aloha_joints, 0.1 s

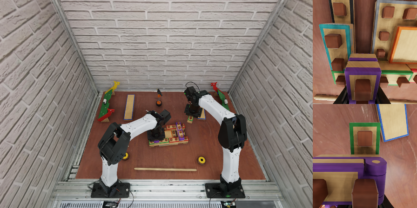R joints 20 119 105 -67 8 41, 421 -174 115, 18 -7 -98, -36 -93 0, 31. L joints -42 110 83 -62 0 -49, 265 62 75, -1 -2 -100, 12 -99 2, 31. Camera -118 65 903, 63 0 -78, 0 -100 0
[-0.741, 1.922, 1.441, -1.079, 0.008, -0.857, 0.33, 0.352, 2.083, 1.841, -1.169, 0.134, 0.709, 0.33]

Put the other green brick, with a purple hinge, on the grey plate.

[-0.740, 1.970, 1.402, -1.110, -0.023, -0.855, 0.00, 0.352, 2.083, 1.841, -1.169, 0.134, 0.709, 0.00]
